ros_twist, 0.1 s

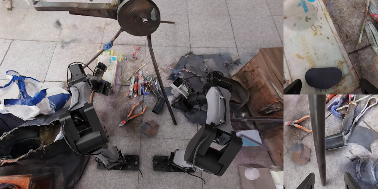R 276 -137 123, 14 58 -81, 76 -58 -29, 46. L 393 240 73, 53 -28 -80, -41 -91 4, 92. Camera 19 24 823, 39 1 -92, 3 -100 0

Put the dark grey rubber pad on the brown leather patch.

right_twist: {linear: {x: 0.000, y: 0.000, z: 0.000}, angular: {x: 0.00, y: 0.00, z: 0.00}}
right_gripper: {position: 0.046}
left_twist: {linear: {x: -0.007, y: -0.002, z: -0.034}, angular: {x: 0.00, y: 0.00, z: 0.00}}
left_gripper: {position: 0.092}
